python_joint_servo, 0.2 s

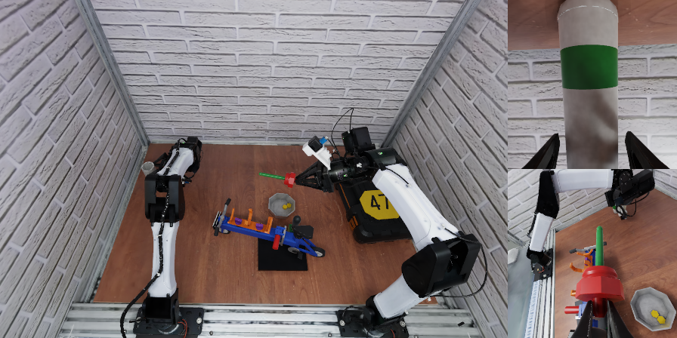R joints 14 93 94 -60 -57 -32, 324 -77 298, 6 88 -47, 90 -25 -35, 13. L joints -1 143 123 -65 -70 95, 496 456 110, 4 94 -34, -100 5 2, 61. Camera -115 66 891, 63 -1 -78, 1 -100 2
right.servo_j([0.248, 1.631, 1.644, -1.047, -1.001, -0.557])
right.gripper.move(0.013)
left.servo_j([-0.014, 2.504, 2.145, -1.136, -1.227, 1.662])
left.gripper.move(0.061)

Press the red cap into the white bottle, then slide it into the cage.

right.gripper.move(0.000)
left.servo_j([0.002, 2.500, 2.134, -1.092, -1.208, 1.688])
